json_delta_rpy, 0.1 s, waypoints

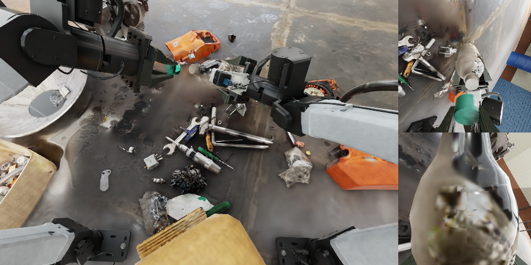R 437 -51 190, 67 68 -30, 60 -26 76, 74. L 354 78 291, 44 -66 -60, 52 -36 78, 27. Camera 54 0 563, 47 3 -88, 3 -100 -2

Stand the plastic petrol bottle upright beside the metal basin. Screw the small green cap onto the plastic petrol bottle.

{"right": {"position": {"x": -0.4, "y": 0.0, "z": -1.0}, "rotation": {"roll": 0.0, "pitch": 0.1, "yaw": 0.0}, "grip": 0.70}, "left": {"position": {"x": 1.8, "y": -6.5, "z": 0.3}, "rotation": {"roll": -0.5, "pitch": -0.2, "yaw": -0.4}, "grip": 0.18}}
